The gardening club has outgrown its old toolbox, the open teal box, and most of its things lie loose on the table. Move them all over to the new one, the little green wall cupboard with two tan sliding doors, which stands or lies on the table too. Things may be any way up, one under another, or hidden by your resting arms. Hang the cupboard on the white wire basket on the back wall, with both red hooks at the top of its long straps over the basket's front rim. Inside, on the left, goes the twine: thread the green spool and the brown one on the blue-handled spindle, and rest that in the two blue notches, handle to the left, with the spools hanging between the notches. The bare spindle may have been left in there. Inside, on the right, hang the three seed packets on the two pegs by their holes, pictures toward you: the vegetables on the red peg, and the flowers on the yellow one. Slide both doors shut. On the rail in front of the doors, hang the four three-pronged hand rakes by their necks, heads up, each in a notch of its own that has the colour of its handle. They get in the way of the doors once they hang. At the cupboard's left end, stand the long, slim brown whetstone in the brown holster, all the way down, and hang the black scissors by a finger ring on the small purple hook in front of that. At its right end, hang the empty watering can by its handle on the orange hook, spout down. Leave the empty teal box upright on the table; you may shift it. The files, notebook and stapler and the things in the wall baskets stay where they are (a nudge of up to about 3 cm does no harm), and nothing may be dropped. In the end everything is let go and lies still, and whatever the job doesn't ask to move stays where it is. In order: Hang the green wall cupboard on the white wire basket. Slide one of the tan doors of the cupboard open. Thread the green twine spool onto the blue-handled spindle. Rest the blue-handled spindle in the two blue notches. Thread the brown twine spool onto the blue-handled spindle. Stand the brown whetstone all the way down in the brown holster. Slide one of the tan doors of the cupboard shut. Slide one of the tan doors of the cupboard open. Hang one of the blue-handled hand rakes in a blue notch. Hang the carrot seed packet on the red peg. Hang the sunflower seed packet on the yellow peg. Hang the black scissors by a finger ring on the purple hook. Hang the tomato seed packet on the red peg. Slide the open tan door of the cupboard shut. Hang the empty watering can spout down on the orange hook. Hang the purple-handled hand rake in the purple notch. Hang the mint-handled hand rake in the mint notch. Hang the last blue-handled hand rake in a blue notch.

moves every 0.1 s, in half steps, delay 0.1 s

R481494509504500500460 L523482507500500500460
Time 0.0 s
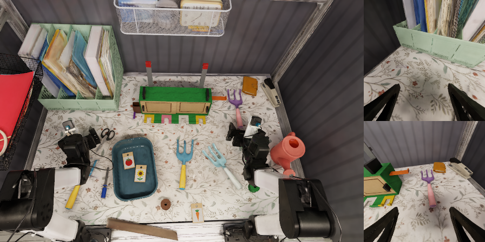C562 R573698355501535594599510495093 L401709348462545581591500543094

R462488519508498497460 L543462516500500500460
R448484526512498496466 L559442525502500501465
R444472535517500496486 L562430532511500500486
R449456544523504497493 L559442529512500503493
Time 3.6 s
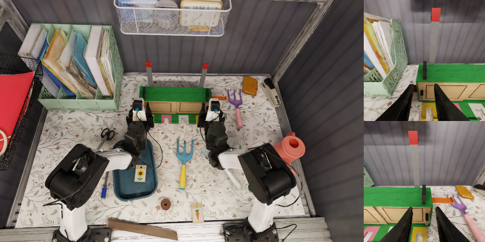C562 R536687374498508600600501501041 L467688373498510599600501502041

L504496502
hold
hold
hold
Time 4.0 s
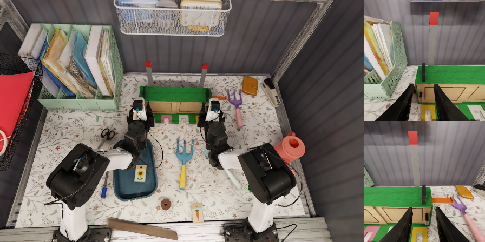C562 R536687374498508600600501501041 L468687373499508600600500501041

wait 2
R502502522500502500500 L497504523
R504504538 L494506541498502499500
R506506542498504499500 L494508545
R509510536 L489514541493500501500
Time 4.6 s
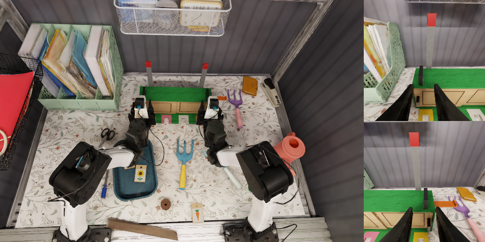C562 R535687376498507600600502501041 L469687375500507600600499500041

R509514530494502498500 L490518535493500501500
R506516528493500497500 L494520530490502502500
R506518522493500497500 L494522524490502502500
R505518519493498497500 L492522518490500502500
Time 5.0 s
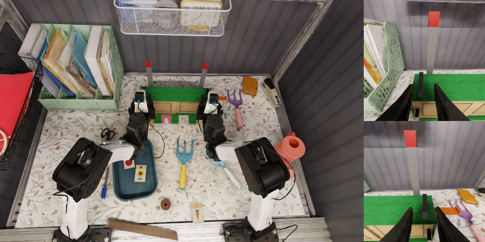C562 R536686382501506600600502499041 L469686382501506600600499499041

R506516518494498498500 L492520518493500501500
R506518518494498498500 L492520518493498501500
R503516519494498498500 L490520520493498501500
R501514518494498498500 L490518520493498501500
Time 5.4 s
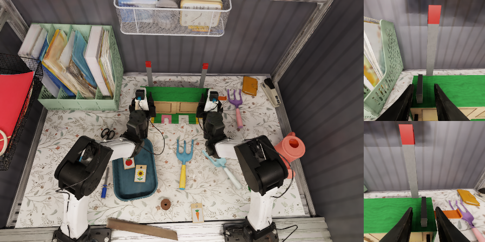C562 R536687385502506600600502498041 L469687385502507600600499499041

R501512513494496498500 L490516513493498501500
R503514508494496498500 L490516509493498501500
R505516504494496498500 L490516504493498501500
R504514502494498498500 L490516502493498501500
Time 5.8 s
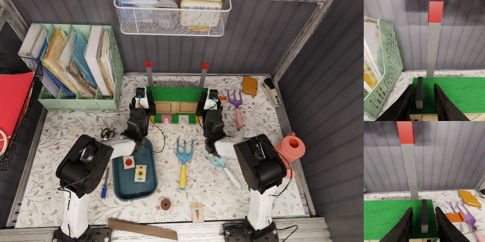C562 R536687387501506600600502498041 L469687387501507600600499499041

R502514501494498498500 L490516502494498500500
R502512501494498498500 L490514502
R502510501 L490512502
R502508501 L493508501
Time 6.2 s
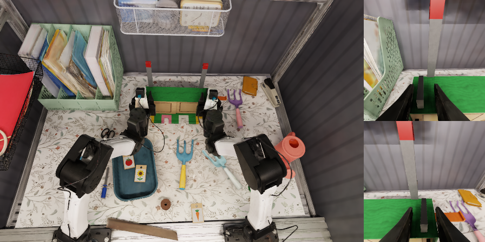C562 R536688387501508600600501499041 L469688387501509600600500499041

R502504501 L497506501
hold
hold
hold
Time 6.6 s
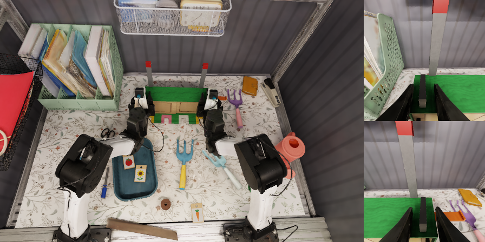C562 R537689387500509600600501499041 L468689387500510599600500500041

hold
hold
R500500500500500500460 L500498500502500501460
R500500500500500500460 L500496500502500501460
R500500500500500500483 L500496500502500501482
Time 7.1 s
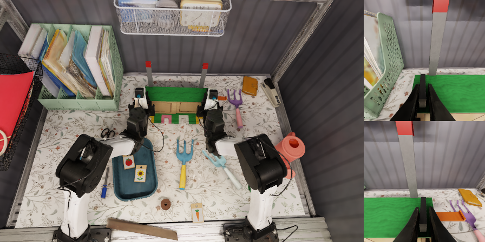C562 R536689387500509600600501500013 L468689387500510599600500500015

R502500501502500501492 L500496500502500501491
R502500501502500501491 L500496500502500501491
R502498501502500501491 L500496500502500501491
R503478499 L500476500
R503456499 L500454500
R501426503 L497424501
R500396506 L497392503
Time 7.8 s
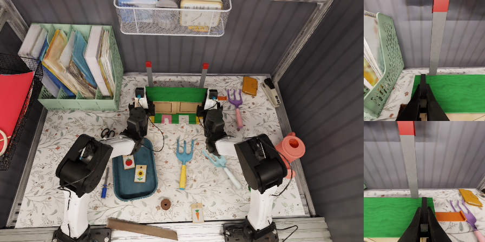C562 R536689387500510599600500500010 L468689387500511599600500500010

R497366507 L493362506
R495340511510500502491 L492336508511500500491
R497362507513500501491 L494356504513500499491
R496362505514498502491 L494356500513500499491
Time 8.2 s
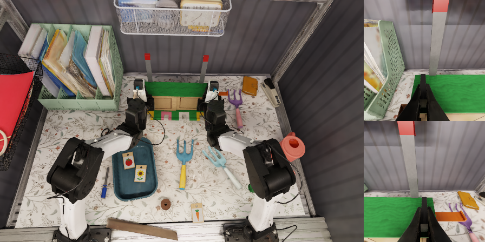C562 R536678389500514599600500500010 L467680389500515599600500500010

R497366503512498503491 L494358500513500501491
R496350505512498503491 L494344500513500501491
R498362499514498502491 L494356498515500500491
R500352496516500502491 L494346493517500501491
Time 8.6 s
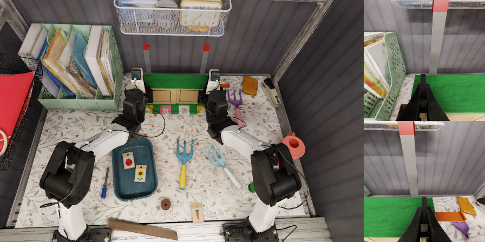C562 R535668391499515599600500501010 L467669391499516599600500501010

R500350496514500502491 L492344492515500500491
R496338498514500504491 L492332494514500502491
R500356494516500502491 L492350488515500500491
R501352487516500502491 L491344485517500501491
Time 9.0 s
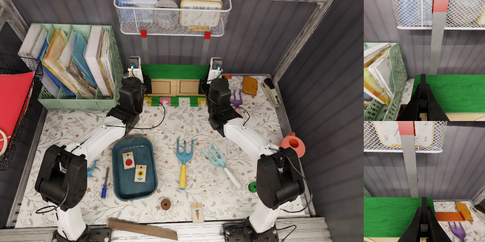C562 R534656394499515599600499501010 L466658394499516599600499501010

R501350487514500502491 L489344485514500502491
R501368487514500504491 L489362485515500500491
R502388484516500502491 L491380481515500500491
R504422480514500504491 L492414477513500501491
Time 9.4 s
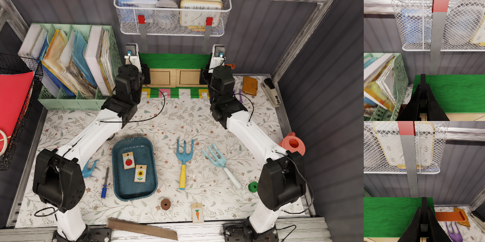C562 R534645396499514599600499501010 L466647395499515599600499501010

R504434480512500503491 L492426477513500501491
R504428480514500504491 L492420477514500502491
R504422480516500502491 L492416477517500501491
R503424482516500502491 L493416480517500501491
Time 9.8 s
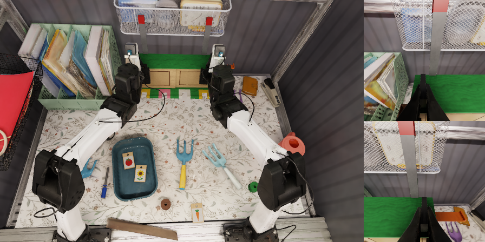C562 R534645395499515599600499501010 L466646395499517599600499501010

R504432484516500502491 L494426484515500500491
R505454493512500503491 L495450491511500500491
R504482500 L501480498507500499491
R500504506 L501504503
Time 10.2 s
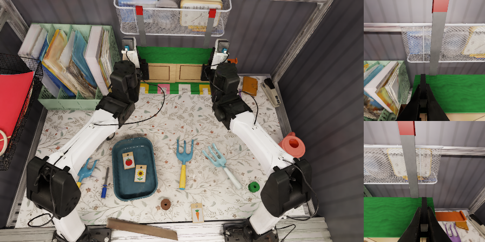C562 R534635392498509600600501502010 L465635392499510599600501501010

R500510506 L500510504
R500510506 L500512504
R501512507 L500512504
R501512507 L500512504
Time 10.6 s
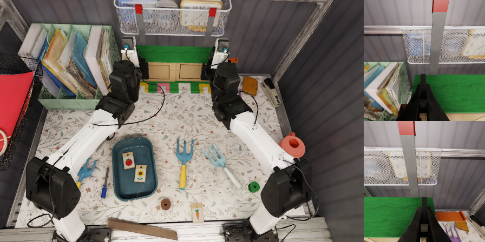C562 R534633392498507600600501502010 L465634391498508600600501502010

R501514507 L500514504
R500514504 L500516504
R500516504 L500516504
R500516504 L500514504
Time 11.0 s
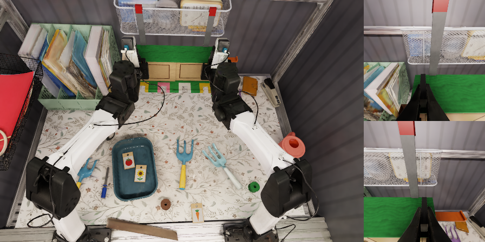C562 R534633392498506600600500502010 L465634392498508600600500502010

R500516504 L500512504
R500514504 L501512503
R500514504 L501510503
R501510503 L503508503
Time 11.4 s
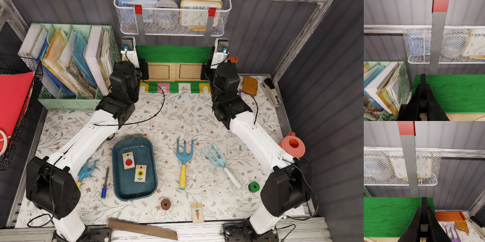C562 R533634392498507600600500502010 L465635392498508600600500502010

R504508502 L503504503
R504504500 L504502502
R503502499
hold
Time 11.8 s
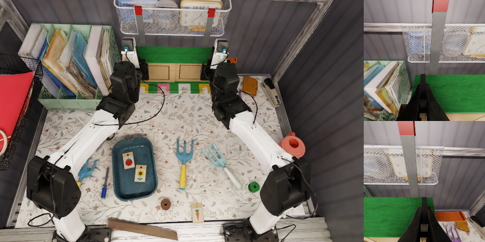C562 R533635393498508600600500502010 L465636392498509600600500502010

hold
R502502516 L504498517
R503502534 L504498532
R504500547 L503494545499500502491
R499494554 L500484548
R498484542 L497476538
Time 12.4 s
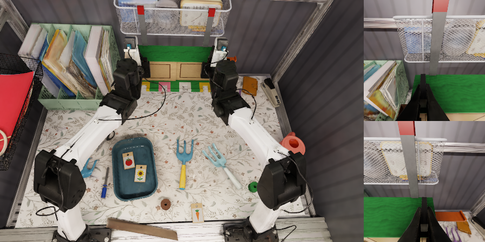C562 R534638398498509600600500502010 L466639397498510599600500502010

R495480533 L497474529
R496482526 L496478520
R495486522 L498484516
R496490516 L496488509
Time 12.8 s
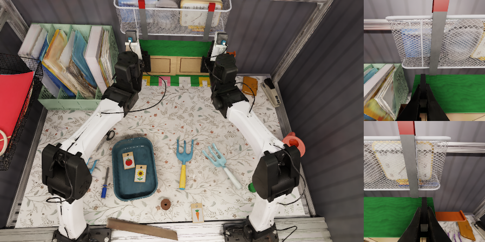C562 R534637403498508600600501502010 L466637402498510600600501502010

R496492516 L497490512
R496498516 L497496512
R496504516 L497500512
R496512516504498500491 L498510510
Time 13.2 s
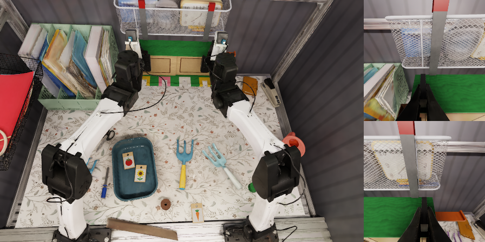C562 R534637403498509600600501502010 L466637402498511599600501502010

R494520515 L498518510
R494524515 L500520511
R493528512 L501526509
R492532510 L502530505
R492534510 L502532505
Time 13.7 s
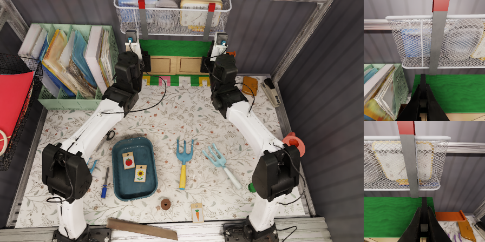C562 R534637403498507600600501502010 L466638402498509600600501502010

R491538507 L503536503
R491536505 L502534501
R491532505 L502530501
R491522505 L502520501
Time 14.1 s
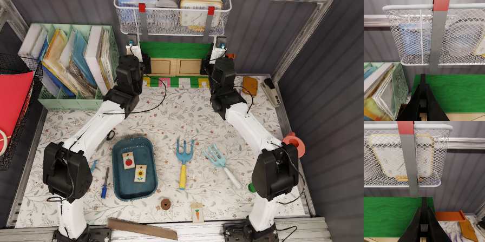C562 R534640404498507600600501502010 L466641403498508600600501502010

R492514503 L503512499
R492514503 L503512499
R492514503 L503510499
R492514503 L503510499
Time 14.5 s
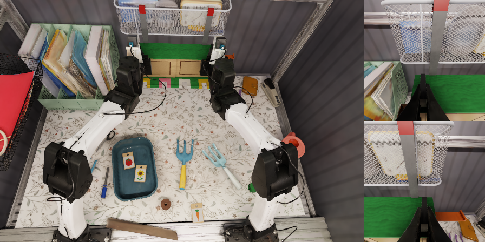C562 R534641404498507600600501502010 L466642403498508600600501502010

R490514502 L503510499
R492514503 L502510501
R492514503 L502508501
R492514503 L502508501
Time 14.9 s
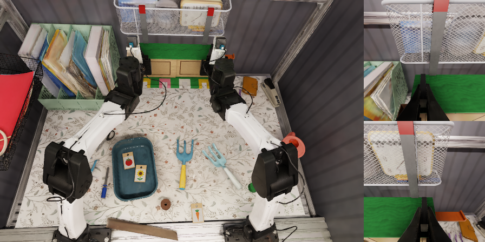C562 R534641404498507600600501502010 L466642403498508600600500502010

R492514503 L502508501
R490514502 L502508501
R490514502 L502508501
R492514503 L502508501
R492514503 L502508501
R492514503 L502508501
R490514502 L500508500
R492514503 L500508500
R492514503 L500508500
R490514502 L500506500
R490514502 L500506500
R490514502 L500506500
R490514502 L500506500
R492514503 L500506500
R492514503 L499506502
R492514503 L500506500
R490514502497498501517 L498506499497500501517
R490514502497498501517 L500506500497500501517
R490514502497498501514 L498506499499500502514
R483526499493496497500 L498504499
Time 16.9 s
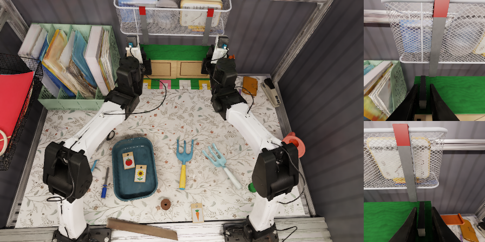C562 R536640404499504600600503501025 L466642403498508600600499502025

R480530496492496494500 L497504497
R481530494492496494500 L498504495
R482528480492496494500 L497504481
R483526467492498494500 L499498467
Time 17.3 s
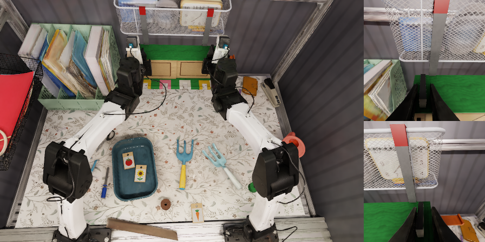C562 R536641404499505600600503501025 L466644403499509600600499502026

R487518438493498495500 L495496439
R490508414495498496500 L496496416
R492502421495498496500 L497492425
R510508428488498493500 L492492440
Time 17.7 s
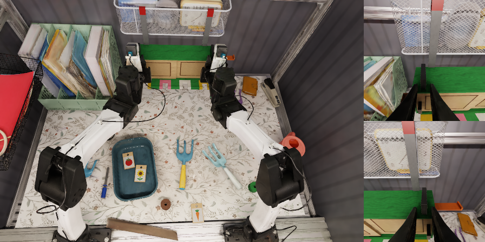C562 R534645397496507600600502504025 L467646395500510599600500500026

R528518434483496489500 L482490454508496501500
R539530423476494486500 L474482452512494498500
R529518441481494488500 L479458461517496496500
R529520441480492485500 L482446464522496494500
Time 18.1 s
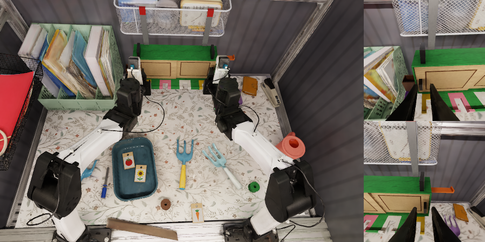C562 R538649387495515599600500505025 L466656388500517599600503500026

R525534435475488483500 L484448465524496495500
R531552420467486480500 L484462461523496497500
R522534438476488484500 L487458469520496498500
R522532438476488484500 L487458473521496496500
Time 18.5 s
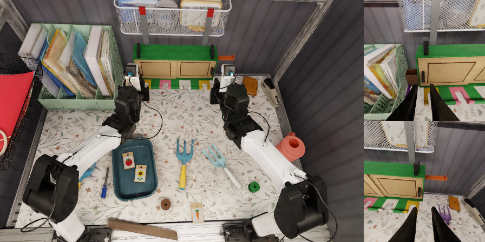C562 R543654378493525597600495508025 L465659385499514599600502500026

R522542431473486482500 L487458473523498497500
R530556417467486480500 L484468470523498497500
R523540434475488483500 L488462476520498498500
R521540433475486483500 L491456490521496496500
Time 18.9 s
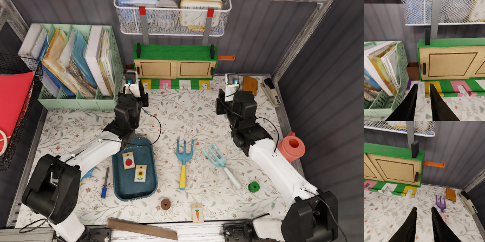C562 R547659370491536593599491513025 L464664382500512599600502500026

R523546429473486482500 L494452504523496497500
R531560415467484480500 L495466511520496498500
R524544432475488483500 L495478511515496500500
R523542429475486483500 L497490512513496501500
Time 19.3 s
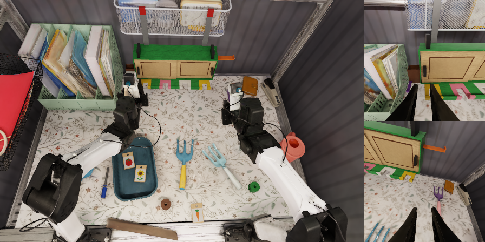C562 R552664361489546588597487519025 L464662382500506600600500500026

R523550425470484483500 L499488513513498501500
R531560411465482481500 L499484513513498499500
R523546429472486484500 L498480510513498501500
R520548426472484484500 L501476509513498501500
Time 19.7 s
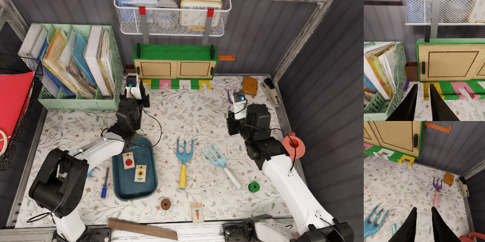C562 R556670353489557582596484524025 L464666384500506600600500500026

R520552420470484483500 L499472508513498499500
R528560408466482482500 L500472511513498499500
R523546425472486484500 L499470508511498500500
R521548422471484486500 L497468507511498500500
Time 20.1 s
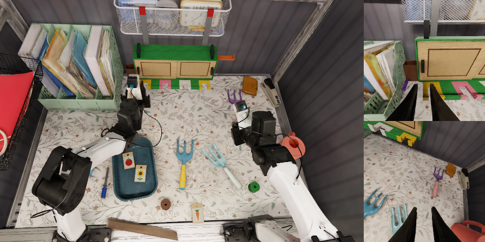C562 R561676344489566574593481530025 L465667384499505600600500500026

R523552419469482485500 L498464506511498500500
R529562404464482483500 L496464505511498500500
R520546422471484486500 L496464505511498500500
R516548420471482486500 L496466505511498500500
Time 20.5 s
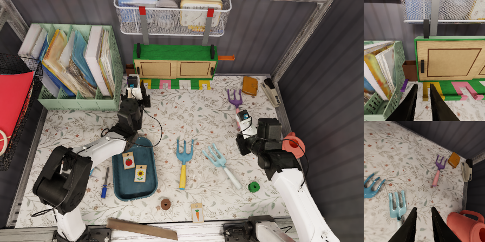C562 R566681336491575566591479536025 L465667385499505600600500501026

R520552415469482487500 L497470503511498500500
R530558402463482485500 L497478503507498499500
R520544420470484488500 L496488500
R517546416470482488500 L497494501
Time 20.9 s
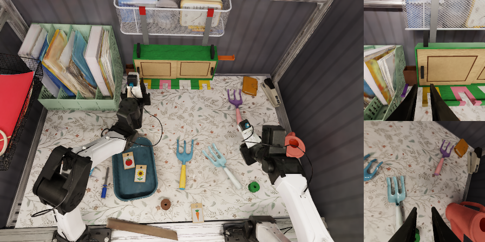C562 R570687327493582557588478542025 L465663385499501600600500501026

R520550411469482487500
R524558400462480486500
R517544418470484490500
R516544416468482489500
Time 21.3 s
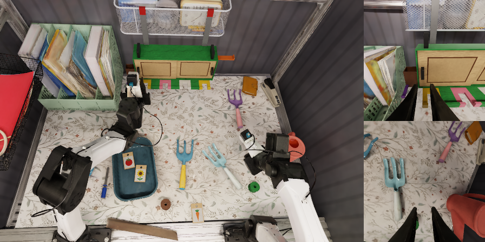C562 R575693318496588547585478548025 L465663385499500600600500501026

R518546410468482489500
R524552402464482487500
R518544414468484489500
R515536422470482490500
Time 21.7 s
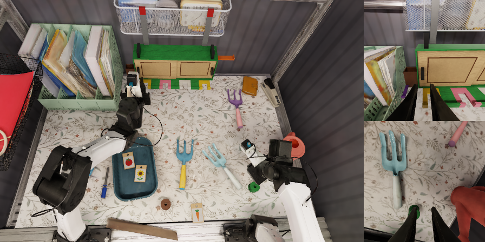C562 R579699309499593537581480554025 L465663385499500600600500501026

R515532428473484491500
R515530428473486491500
R511528433475488492500
R508522440477488493500
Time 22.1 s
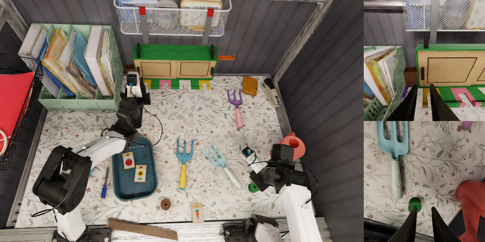C562 R582703303501596529578481559025 L465663385499500600600500501026

R505520446479490493500
R504518448481490494500
R502518449480490496500
R503518447480492496500
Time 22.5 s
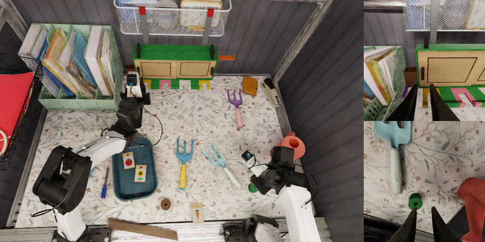C562 R584705300503597526576481562025 L465663385499500600600500501026

R502518449480492496500
R500514452482492497500
R498510458486494498500
R496508462487494501500
